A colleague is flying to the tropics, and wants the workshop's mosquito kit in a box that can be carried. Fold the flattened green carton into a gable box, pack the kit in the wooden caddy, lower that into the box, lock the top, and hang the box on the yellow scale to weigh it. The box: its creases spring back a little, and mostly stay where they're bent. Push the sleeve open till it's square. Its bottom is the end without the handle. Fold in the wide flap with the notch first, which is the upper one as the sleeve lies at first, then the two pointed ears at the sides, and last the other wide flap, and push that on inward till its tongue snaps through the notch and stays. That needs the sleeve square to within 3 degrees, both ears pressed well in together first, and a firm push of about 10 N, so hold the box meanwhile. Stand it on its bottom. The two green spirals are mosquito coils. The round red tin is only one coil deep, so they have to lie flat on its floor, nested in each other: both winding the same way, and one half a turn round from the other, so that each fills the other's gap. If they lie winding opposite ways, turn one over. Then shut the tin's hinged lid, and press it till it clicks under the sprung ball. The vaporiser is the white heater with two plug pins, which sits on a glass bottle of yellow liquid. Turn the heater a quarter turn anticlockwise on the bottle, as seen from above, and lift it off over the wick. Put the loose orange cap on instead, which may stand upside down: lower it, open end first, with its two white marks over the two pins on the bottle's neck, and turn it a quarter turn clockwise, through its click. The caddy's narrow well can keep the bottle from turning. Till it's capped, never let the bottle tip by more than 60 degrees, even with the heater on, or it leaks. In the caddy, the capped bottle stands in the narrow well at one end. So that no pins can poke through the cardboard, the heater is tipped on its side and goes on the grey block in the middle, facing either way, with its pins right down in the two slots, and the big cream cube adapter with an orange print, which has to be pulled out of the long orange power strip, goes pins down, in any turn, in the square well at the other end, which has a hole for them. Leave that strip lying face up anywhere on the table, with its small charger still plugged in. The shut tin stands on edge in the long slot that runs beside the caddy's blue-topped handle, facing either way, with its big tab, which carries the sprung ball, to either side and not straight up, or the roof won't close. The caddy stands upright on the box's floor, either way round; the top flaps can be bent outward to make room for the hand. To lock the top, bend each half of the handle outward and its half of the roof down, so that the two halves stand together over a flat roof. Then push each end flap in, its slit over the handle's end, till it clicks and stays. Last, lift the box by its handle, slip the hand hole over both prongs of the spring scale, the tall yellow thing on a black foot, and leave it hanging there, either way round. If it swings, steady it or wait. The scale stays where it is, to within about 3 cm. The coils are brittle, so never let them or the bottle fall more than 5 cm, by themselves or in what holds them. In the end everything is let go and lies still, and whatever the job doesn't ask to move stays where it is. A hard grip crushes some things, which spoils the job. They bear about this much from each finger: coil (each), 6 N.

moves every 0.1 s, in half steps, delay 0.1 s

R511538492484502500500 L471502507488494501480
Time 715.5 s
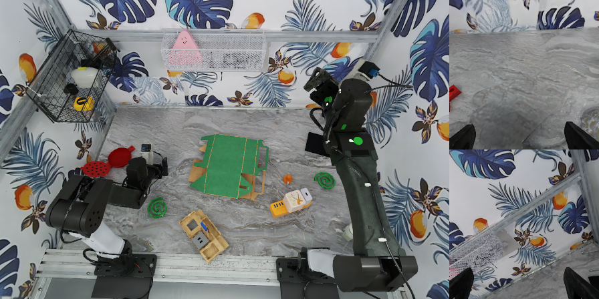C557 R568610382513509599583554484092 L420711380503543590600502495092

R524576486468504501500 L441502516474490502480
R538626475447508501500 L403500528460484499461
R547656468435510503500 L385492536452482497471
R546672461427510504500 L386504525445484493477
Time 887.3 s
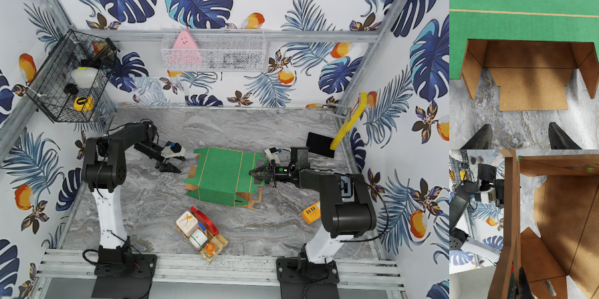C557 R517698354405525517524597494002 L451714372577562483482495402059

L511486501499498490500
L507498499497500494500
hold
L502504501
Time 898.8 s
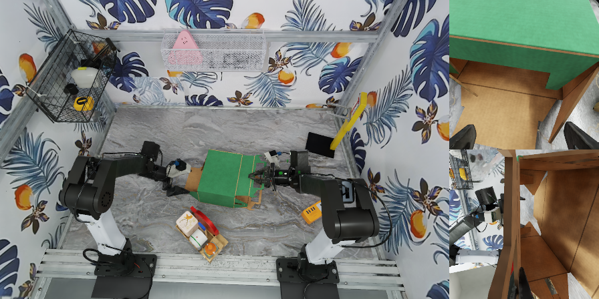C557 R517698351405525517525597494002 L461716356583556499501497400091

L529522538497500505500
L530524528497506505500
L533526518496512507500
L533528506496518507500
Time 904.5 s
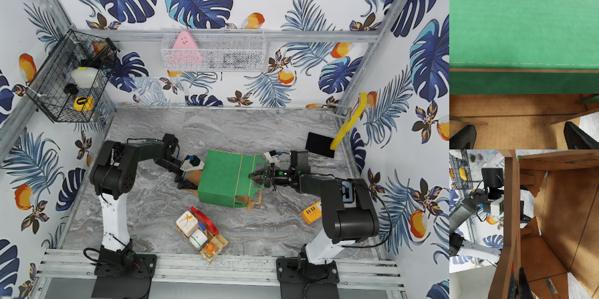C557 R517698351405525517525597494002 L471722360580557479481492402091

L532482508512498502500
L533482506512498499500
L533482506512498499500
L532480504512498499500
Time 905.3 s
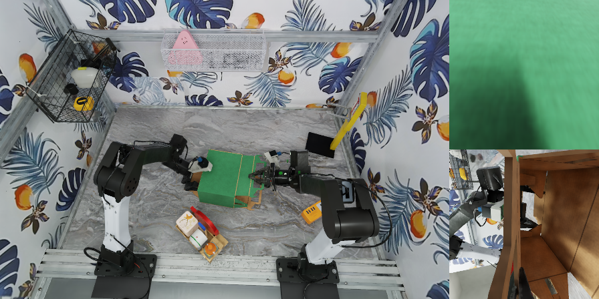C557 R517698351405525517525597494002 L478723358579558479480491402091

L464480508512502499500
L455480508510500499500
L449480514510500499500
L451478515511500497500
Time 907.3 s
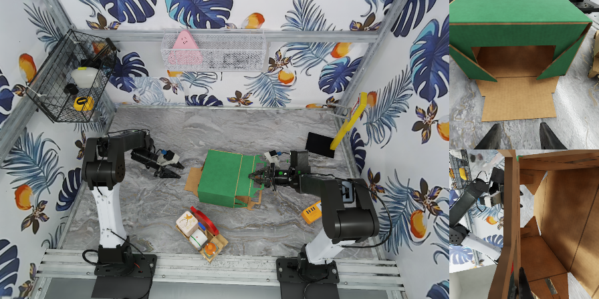C557 R517698351405525517524597494002 L451716364586546479478497403041

L493502505
L494502503
L494502503
L494502503
L494502503
L494504503
L495504502
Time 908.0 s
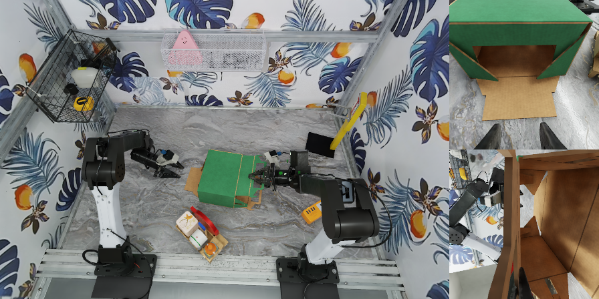C557 R517698351405525517524597494002 L451716365587546479478497402041

L497504501
hold
L499504497
L499502497
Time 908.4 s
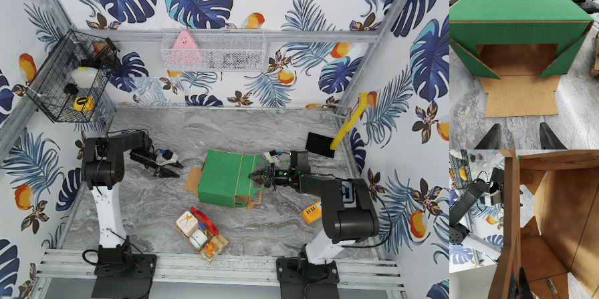C557 R517698351405525517524597494002 L450716365587546480479498402041

L499502497
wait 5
R503506499496502498498 L501512498
R504514497495504497498 L503524499499498502500
R511516497496504498498 L503532499
R514516496496504500498 L504532502
R516516495496504500498 L503524506
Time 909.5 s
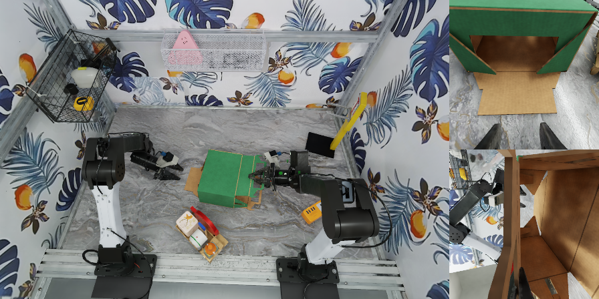C557 R517698351405525517524597494002 L450720364587545480480495402041

R514516494496504503498 L503520506
R516516495 L504518505
R518516496 L505518503
R516516500497504501498 L505516503
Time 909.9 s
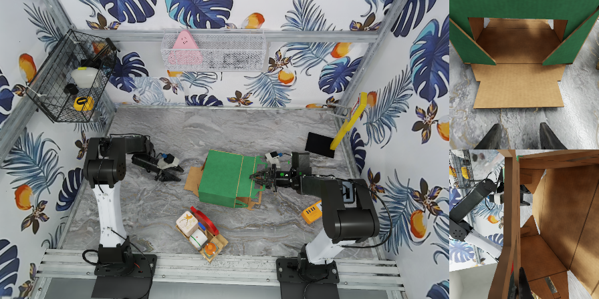C557 R518698350404523517523597494002 L450723364587546481481495402041

R519518499496504503498 L505510503
R522518501497504505498 L505504503
R518518501496504503498 L504500502
R513516500
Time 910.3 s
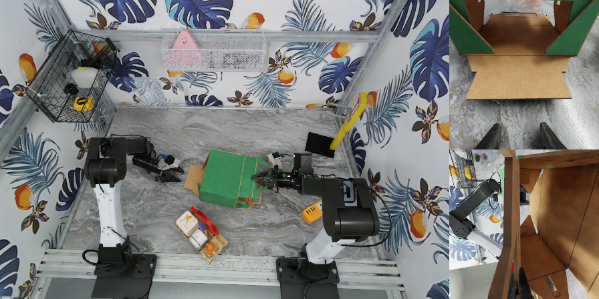C557 R519699349404521517520598495002 L450725365587546481481496402041

R510514503496504498498
R508514502496504498498
R508514502496504498498
R508514502496504498498
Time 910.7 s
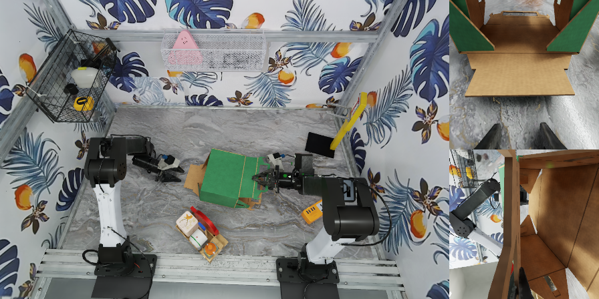C557 R520699349404520517520598495002 L450725365587546481481496402041

R508514502496504498498
R508514502496504498498
R508514502496504498498
R508514502496504498498
R508514502496504498498
R508514502496504498498
R508514502496504498498
R508514502496504498498 L515500501503498499500
R508514502496504498498 L530500503
R508514502496504498498 L541500499
R508514502496504498498 L543500500504500505500
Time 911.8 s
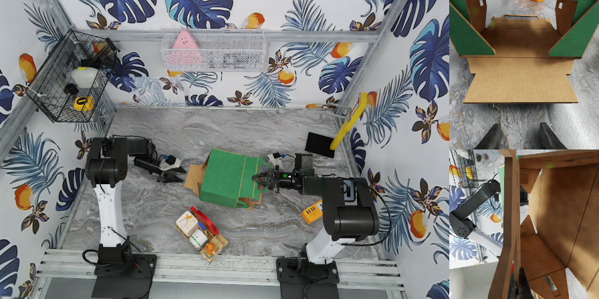C557 R520699349404520517520598495002 L453725364588543482482496402041

R508514502496504498498 L537500499505500507500
R508514502496504498498 L532500499505498507500
R504512502496504495498 L519498503505498507500
R499512502494504490498 L509496505505500507500
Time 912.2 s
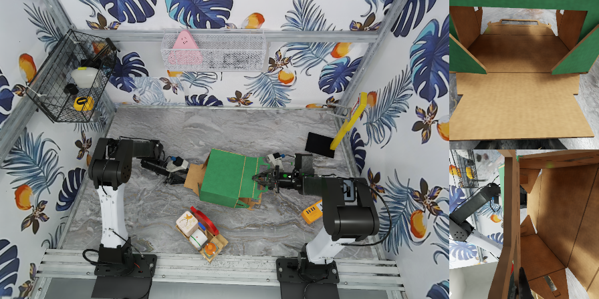C557 R520699349404520517520598495002 L460725362588543481482495402041

R494510503493504487498 L501496507505500507500
R493508505492504485498 L499494506505500507500
R488508505493504483498 L499492506508500507500
R488508505493504483498 L501490507508500507500
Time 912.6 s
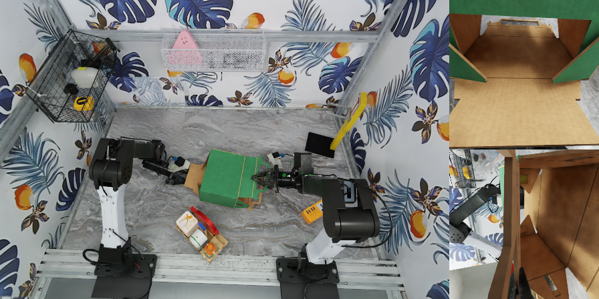C557 R519698349404523517523597494002 L461725362588543481482494402041

R487508502493504483498 L499490506508502507500
R487508502493504483498 L502488505506502506500
R492510498491504486498 L504476505506502506500
R497512496492504489498 L507464504506500506500
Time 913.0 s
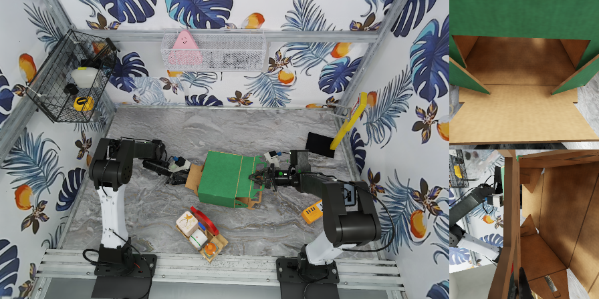C557 R516698349406529516528596494002 L461725362588543481482494402041

R500514496492504493498 L509454505506500506500
R499516493490504493498 L511448506506500506500
R499518490489504494498 L516452504506500506500
R500518487489504494498 L523454503505500503500
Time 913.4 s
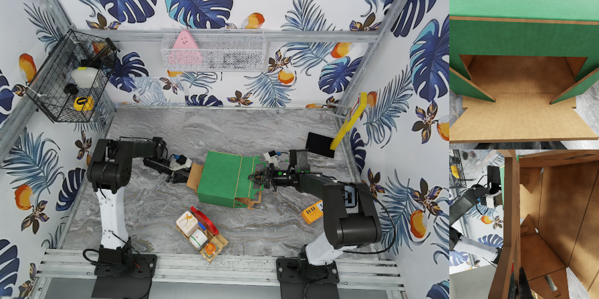C557 R516698349406531516530595493002 L463721362588545481482495402041

R499518488489502494498 L529458502
R499518490489502494498 L530466503506498501500
R499518493489504494498 L522474505506498501500
R500516496491504495498 L522476505506498501500
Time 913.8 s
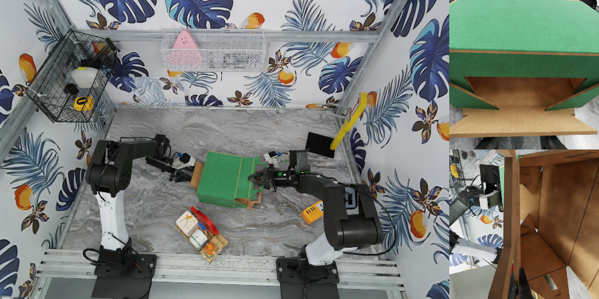C557 R516698348406531516530595493002 L467718361587545481482494402041

R501514498493504496498 L521476507509500500500
R502514501493504496498 L521474507509500500500
R502512501493504496498 L522474505512500499500
R503510504496504495498 L522474505512500499500
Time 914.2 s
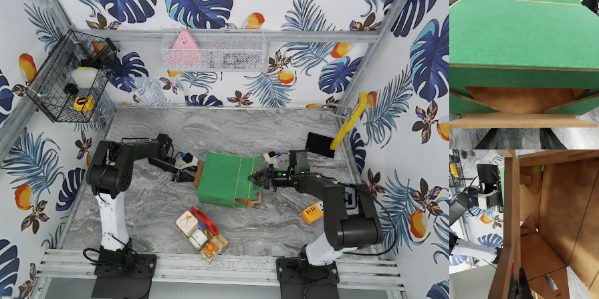C557 R516698348406531516530595493002 L469717361587545481483492402040

R502508505497504496498 L522474505512502499500
R503508506497504496498 L518476505509502500500
R502508505497504496498 L513478505509502500500
R503508506497504496498 L509478505510502499500
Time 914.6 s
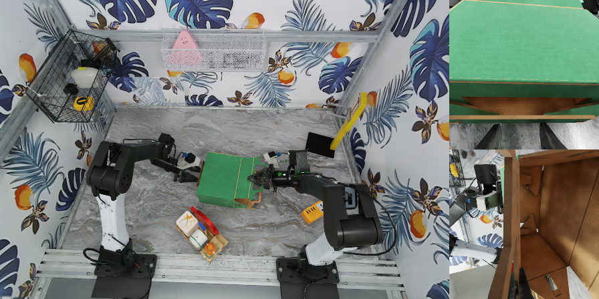C557 R516698348406531516530595493002 L471717360587546481483492402040

R503508506497504496498 L508478507512502499500
R502508505497504496498 L508478507512502499500
R502508505497504496498 L508478507512502499500
R503508506497504496498 L508478507512502499500
R503508506497504496498 L508480507510502499500
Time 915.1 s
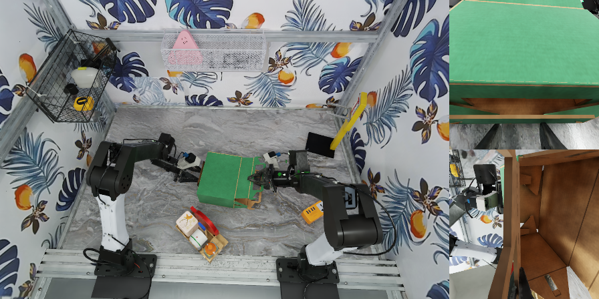C557 R516698348406531516530595493002 L471716360587546481482493402040

R502508505497504496498 L503486506507500499500
R502508505497504496498 L500496504
R502508505497504496498 L498500504
R503508506497504496498
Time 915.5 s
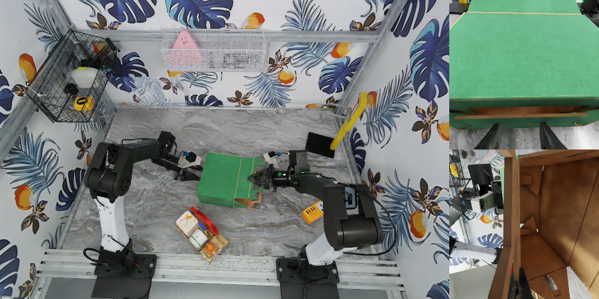C557 R516698348406531516530595493002 L472714361587546482482496402040

R503508506497504496498
R503508506497504496498
R503508506497504496498
R504508509496504495498
R504508514497504496498
R505508516497504496498
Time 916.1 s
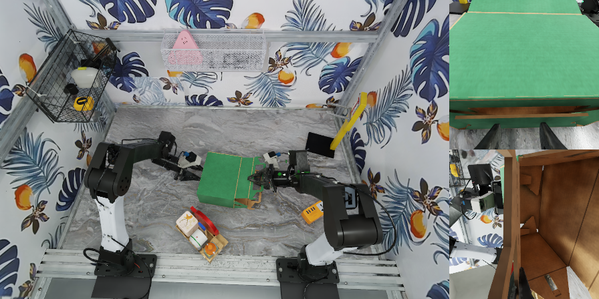C557 R516697348406531516530595493002 L472714361587546482482497402040

R504508518
R505508516
R504508514
R505510512
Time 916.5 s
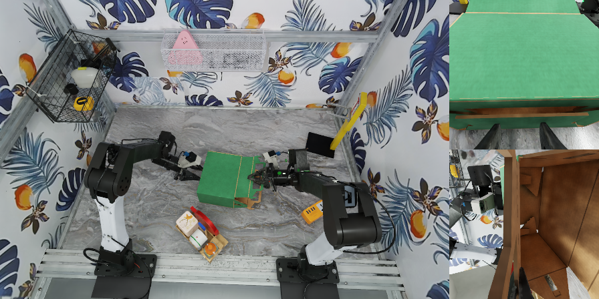C557 R516697349406531516530595493002 L472714361587546482482497402040

R505510512
R505510512
R505508512
R505510512
R505510512
R505508512
R504508509
R504508509
R504508509
R504510509
R504508509
R504508509
R503510511 L507500499
R501510510 L513500498
R500510509 L518500496
R500510509 L523500494
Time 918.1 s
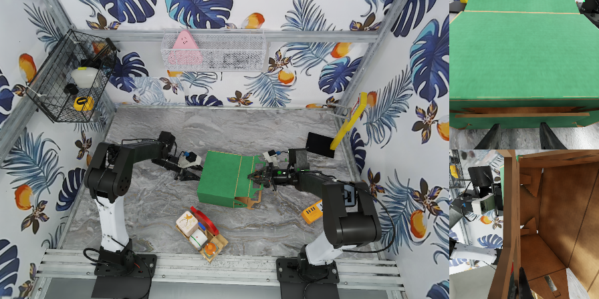C557 R516697350406531516530595493002 L472714361587547483483496402040

R497512510 L529496493
R495512509 L531496494
R495512509 L533496493
R493512510 L539496491
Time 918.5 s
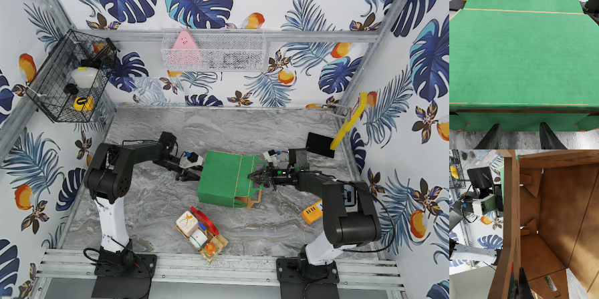C557 R516697350406531516530595493002 L473715361587547484484495401040

R493514510 L543494491502506496500
R491514509 L544494490502506496500
R490514506 L537494490503506495500
R488514505 L527494492502504496500
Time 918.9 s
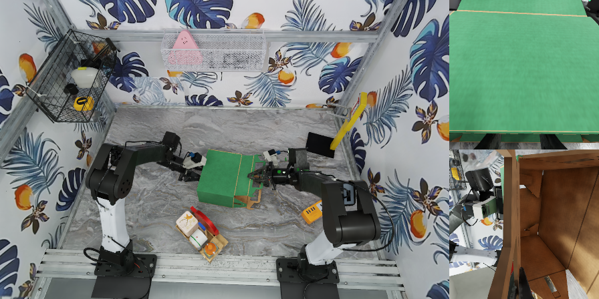C557 R516698351406531517530595493002 L477715361586548484484496401040

R489514503 L519494494
R490514501 L517492493500504496500
R492514502 L505492496500504496500
R492514502 L490492497502504496500
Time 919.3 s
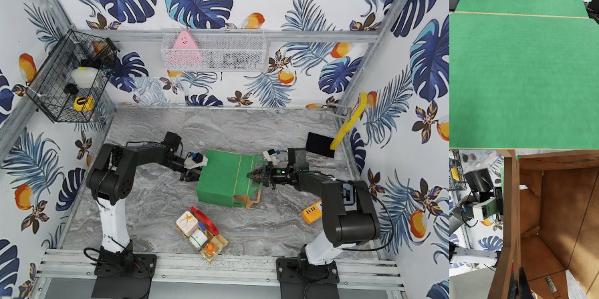C557 R515698351406531517530595493002 L478715361586548484484495401040

R495512502 L478490499502504496500
R498510499 L464490503500504496500
R503510499 L455488508500504496500
R505508498 L449486514501502494500
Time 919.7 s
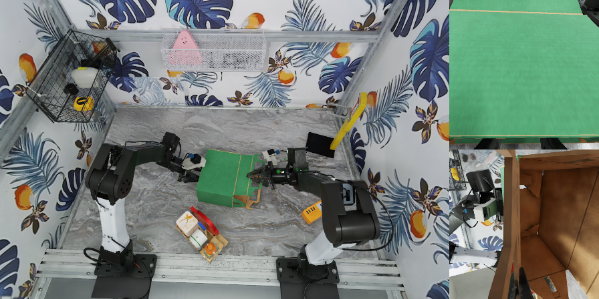C557 R515698351406531517530595493002 L475715360586549483483496402040

R510506499 L441486512498502495500
R513504498 L434488508497504494500
R511506497 L433490507494504494500
R509506496 L435496503491504495500
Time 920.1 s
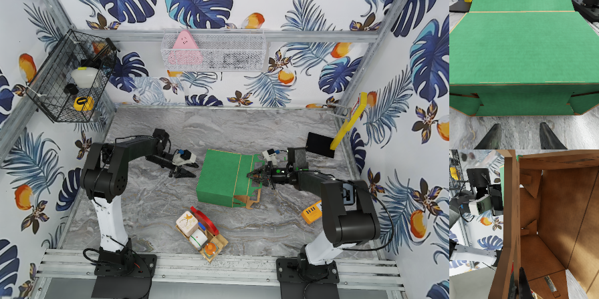C557 R515697351406531516531595493002 L466711364586549485483500401040

R506506497 L456502492489504494500
R506506497 L478504486489504494500
R506506497 L494506486491504495500
R506506497 L498506492491502495500
